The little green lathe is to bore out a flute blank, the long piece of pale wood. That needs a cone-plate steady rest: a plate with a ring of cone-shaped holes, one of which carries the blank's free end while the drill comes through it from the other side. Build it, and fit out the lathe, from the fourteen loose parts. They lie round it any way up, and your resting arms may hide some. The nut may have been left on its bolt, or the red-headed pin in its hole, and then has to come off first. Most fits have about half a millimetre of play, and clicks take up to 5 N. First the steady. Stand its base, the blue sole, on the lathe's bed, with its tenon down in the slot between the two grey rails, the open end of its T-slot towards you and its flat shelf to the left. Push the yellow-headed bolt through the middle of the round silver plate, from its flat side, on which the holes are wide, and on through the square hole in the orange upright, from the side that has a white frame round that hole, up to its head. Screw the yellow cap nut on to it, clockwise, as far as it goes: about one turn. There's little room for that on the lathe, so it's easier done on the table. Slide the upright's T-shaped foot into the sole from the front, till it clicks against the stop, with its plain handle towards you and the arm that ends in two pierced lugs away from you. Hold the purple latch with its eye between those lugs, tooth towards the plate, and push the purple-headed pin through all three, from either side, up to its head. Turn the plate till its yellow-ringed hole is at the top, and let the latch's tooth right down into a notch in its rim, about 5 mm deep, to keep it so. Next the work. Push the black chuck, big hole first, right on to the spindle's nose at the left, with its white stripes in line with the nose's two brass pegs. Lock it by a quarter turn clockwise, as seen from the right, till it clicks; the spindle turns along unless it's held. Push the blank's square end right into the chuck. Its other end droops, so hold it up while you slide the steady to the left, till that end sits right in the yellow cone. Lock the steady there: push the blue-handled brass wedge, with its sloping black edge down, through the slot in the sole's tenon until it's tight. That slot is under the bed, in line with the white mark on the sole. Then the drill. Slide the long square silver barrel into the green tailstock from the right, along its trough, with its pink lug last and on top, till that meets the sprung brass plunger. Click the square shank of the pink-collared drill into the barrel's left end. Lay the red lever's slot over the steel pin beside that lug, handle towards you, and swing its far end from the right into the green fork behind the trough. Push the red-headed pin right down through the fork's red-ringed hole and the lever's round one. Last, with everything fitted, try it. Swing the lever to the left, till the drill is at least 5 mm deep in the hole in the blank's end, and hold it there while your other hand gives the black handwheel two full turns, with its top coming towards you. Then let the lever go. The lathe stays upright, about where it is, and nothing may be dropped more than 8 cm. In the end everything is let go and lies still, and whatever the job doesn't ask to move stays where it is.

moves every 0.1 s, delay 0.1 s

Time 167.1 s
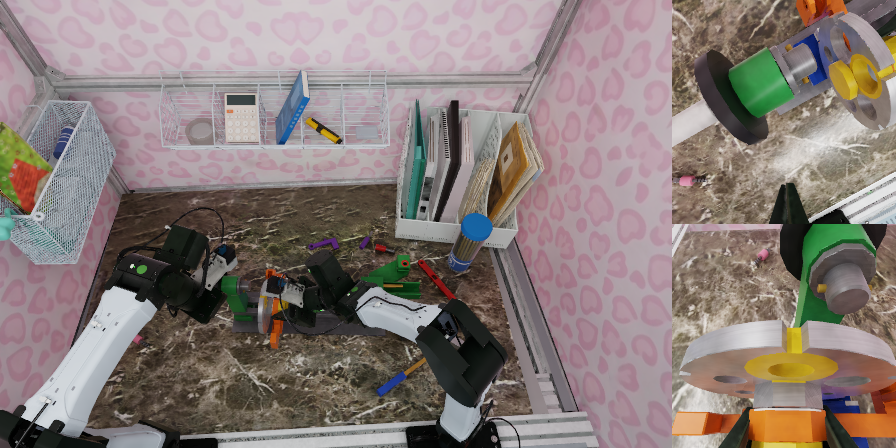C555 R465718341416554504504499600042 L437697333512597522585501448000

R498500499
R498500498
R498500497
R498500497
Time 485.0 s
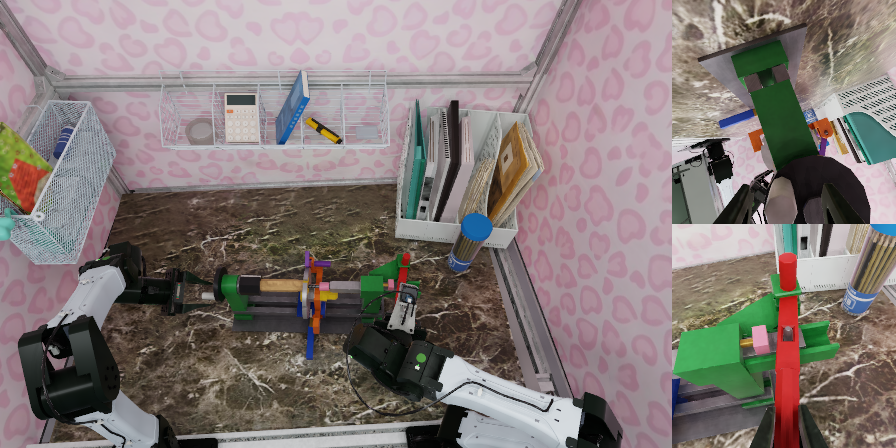C555 R534702332514553584598504481017 L430714347582555518503465593046

R512507500498487496500 L481486496
R512507500498487495500 L476483498
R512508501499487496500 L477482490
R512508501499487495500 L481483481
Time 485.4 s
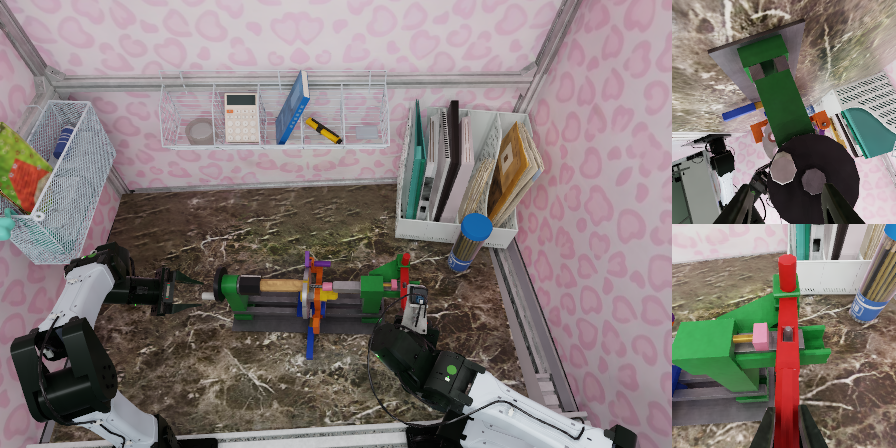C555 R538702332504553585600504493017 L425709346582554519503463593046

R511509501499488495500 L486484472
R509509502499489495500 L490483469
R508509502498490496500 L493483470
R508508502498490497500 L496489478
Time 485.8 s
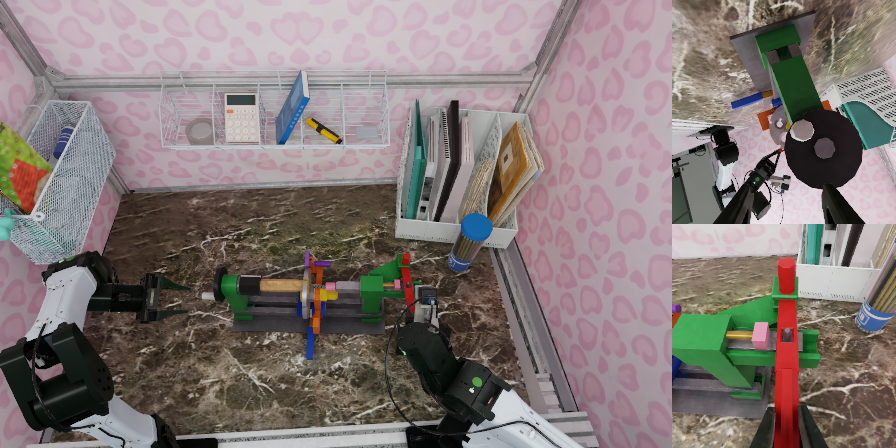C555 R542701332494552585600503505017 L421704339582553519502464593046

R508508502498489497500 L498497486
R508509502499489497500 L498502492497501500500
R507509502499489497500 L498503495
R507509502499489497500 L497503496
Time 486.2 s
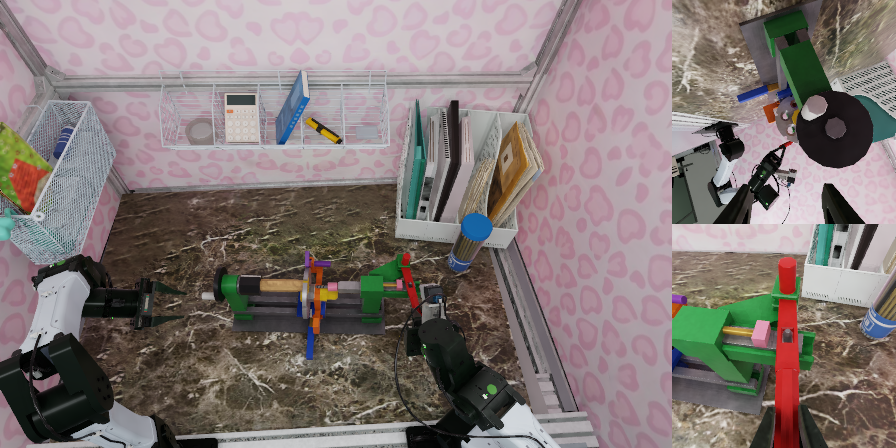C555 R544701332487552584599503514017 L421701335583553519503463593046

R507508502499489498500 L497502497
R507508503499490498500 L497502497
R506508503500490498500 L498502498
R506508503500490498500
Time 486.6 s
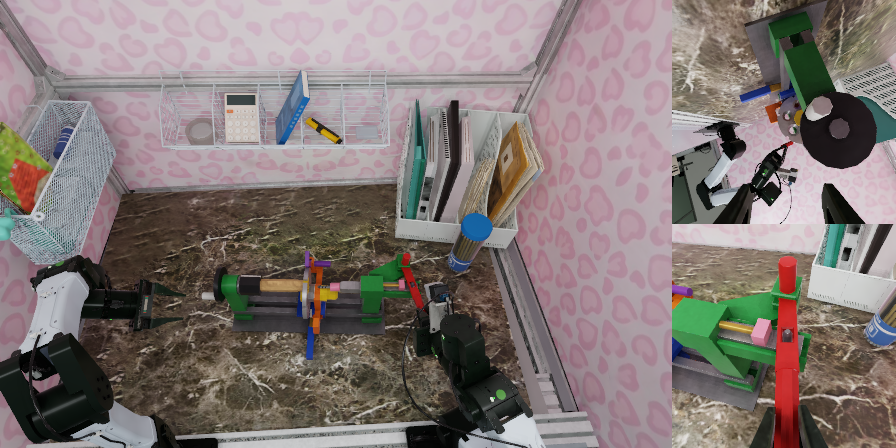C555 R547701333480553582597502523017 L420702334582554518503464593046

R507508503500490499500
R506508503500491499500
R505508503500492499500
R503508502500494499500
